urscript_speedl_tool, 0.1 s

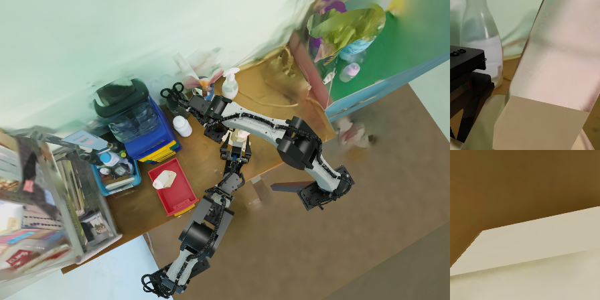R -18 913 209, 0 100 -3, 52 3 85, 60. L 51 874 177, 19 4 98, 98 -1 -19, 65. Camera 928, 0 99 15, 100 0 0

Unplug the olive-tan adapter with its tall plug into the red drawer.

speedl(in_tool([0.000, 0.000, 0.000, 0.00, 0.00, 0.00]), a=5) # right
rq_move(202) # right
speedl(in_tool([-0.017, 0.001, 0.002, 0.00, -0.32, 0.02]), a=5) # left
rq_move(65) # left
